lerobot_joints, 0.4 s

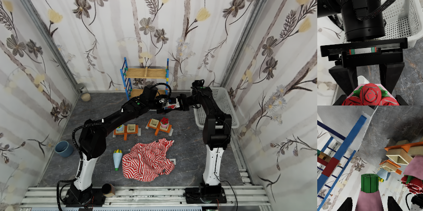R joints 1 122 108 -60 -53 74, 460 -160 174, 15 81 -57, -86 -17 -48, 37. L joints -39 125 111 -15 25 47, 434 -146 215, 33 -82 -46, -86 -7 -50, 55. Camera -123 -67 891, 63 0 -77, -1 -100 0
{"right_j1.pos": 0.6, "right_j2.pos": 121.9, "right_j3.pos": 108.1, "right_j4.pos": -60.0, "right_j5.pos": -53.5, "right_j6.pos": 74.1, "right_grip.pos": 39, "left_j1.pos": -39.1, "left_j2.pos": 125.3, "left_j3.pos": 110.6, "left_j4.pos": -15.3, "left_j5.pos": 24.8, "left_j6.pos": 46.5, "left_grip.pos": 58}

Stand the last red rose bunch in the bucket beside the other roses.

{"right_j1.pos": 0.6, "right_j2.pos": 121.9, "right_j3.pos": 108.1, "right_j4.pos": -59.9, "right_j5.pos": -53.5, "right_j6.pos": 74.1, "right_grip.pos": 24, "left_j1.pos": -39.1, "left_j2.pos": 125.4, "left_j3.pos": 110.7, "left_j4.pos": -15.4, "left_j5.pos": 24.6, "left_j6.pos": 46.6, "left_grip.pos": 40}
